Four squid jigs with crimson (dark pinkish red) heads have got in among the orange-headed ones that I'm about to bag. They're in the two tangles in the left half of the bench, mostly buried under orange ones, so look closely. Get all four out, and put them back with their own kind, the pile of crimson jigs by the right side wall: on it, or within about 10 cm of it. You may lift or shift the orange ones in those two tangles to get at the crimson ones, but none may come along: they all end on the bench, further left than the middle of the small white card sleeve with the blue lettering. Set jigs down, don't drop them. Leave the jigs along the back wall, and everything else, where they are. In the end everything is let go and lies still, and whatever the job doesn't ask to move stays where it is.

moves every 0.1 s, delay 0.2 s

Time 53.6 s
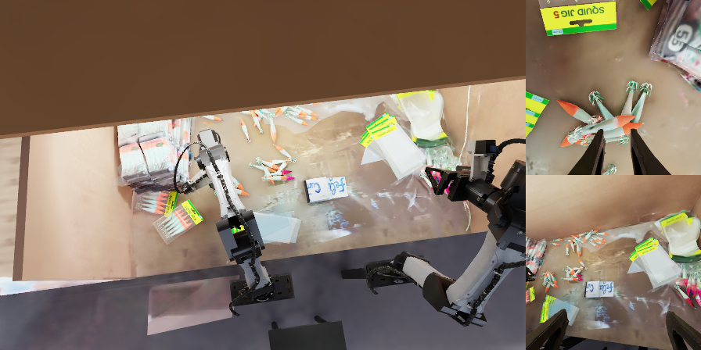C573 R612708316471566569595528513093 L457790330480598497445491583026

L471496508504498507500
L478491509504499507500
L482489508504500507500
L485488507503500507500
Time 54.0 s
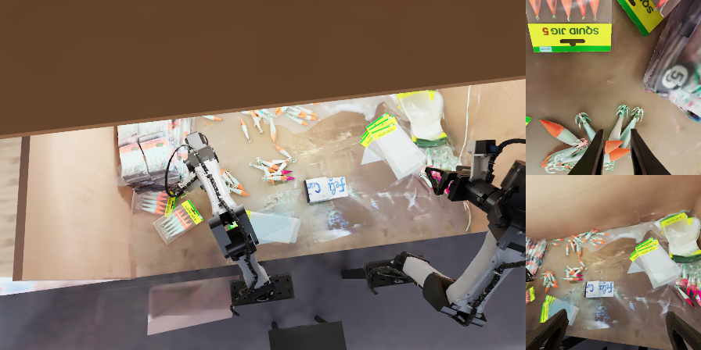C573 R612708316471566569595528513093 L450794330480598496439490579026

L486488506503501507500
L486488505502501506500
L486488505502500506500
L488488504502500506500
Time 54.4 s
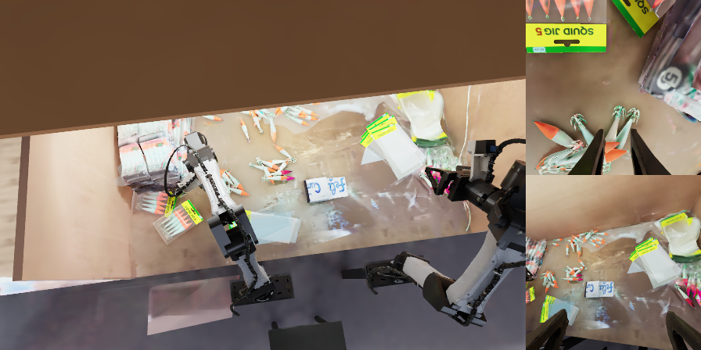C573 R612708316471566569595528513093 L449794331479598498439489579026

L491492502501500504500
L496496500
L498497500
L499497501
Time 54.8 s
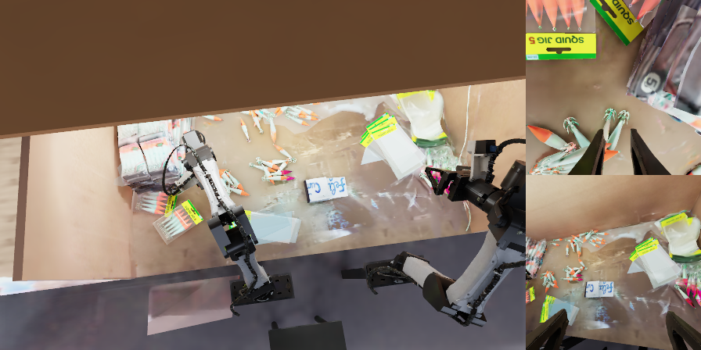C573 R612708316471566569595528513093 L447792332475597499440485579026

L500498501
hold
hold
hold
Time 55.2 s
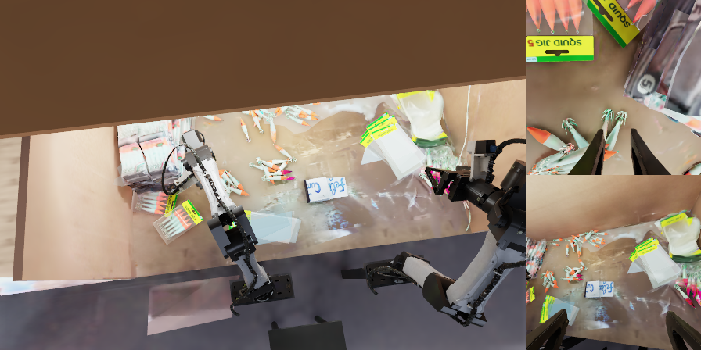C573 R612708316471566569595528513093 L446792332474596499440484579026

L500506499
L500512499
L499518499
L500523497
L500523498
L500522499
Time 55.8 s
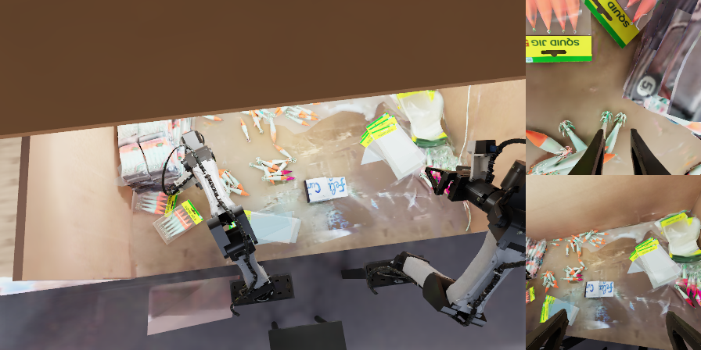C573 R612708316471566569595528513093 L445793333473596500440483578026

L500521499
L501518498
L501519498
L502519498
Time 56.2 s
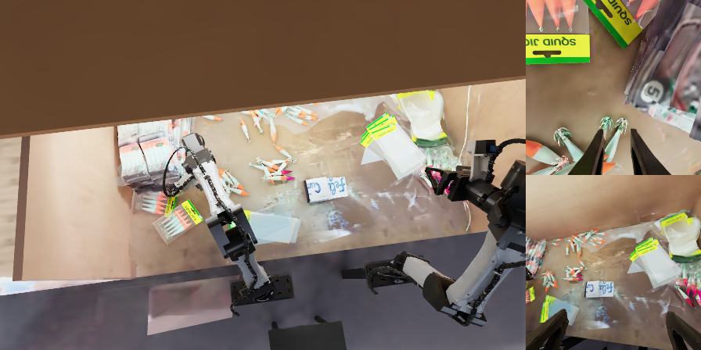C573 R612708316471566569595528513093 L445796333473596501440482578026

L502521497
L503521496
L503518496
L503514497
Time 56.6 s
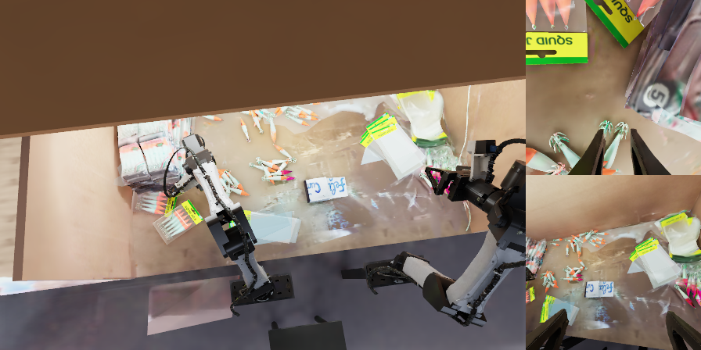C573 R612708316471566569595528513093 L444799333472596501440482578026

L503512497
L503512496
L503511496
L502508497
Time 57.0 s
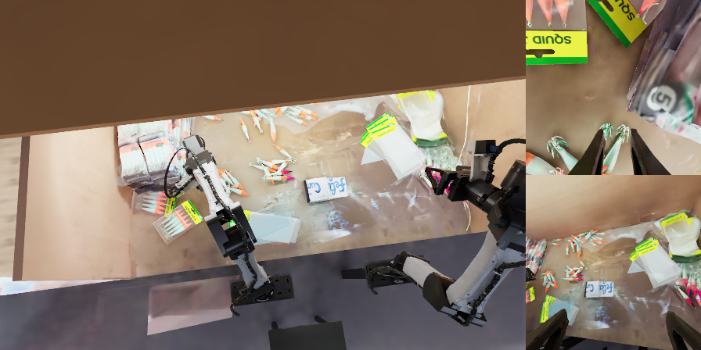C573 R612708316471566569595528513093 L444800333473596501440482578026

L501503500
hold
hold
hold
